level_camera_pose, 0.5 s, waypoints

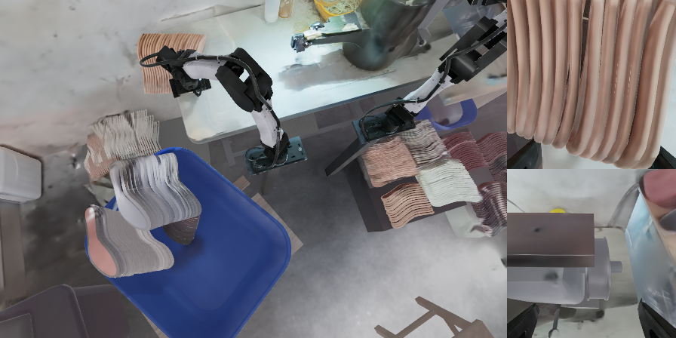R 707 706 768, -24 55 80, 96 1 28, 92. L -227 964 557, -12 95 28, 95 3 30, 92. Camera 1181, 1 97 24, 100 -1 0
R677677442476555580596501528092 L443741389488595528595503530092

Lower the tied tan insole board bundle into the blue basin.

R677676442 L441744393496595530599499516092
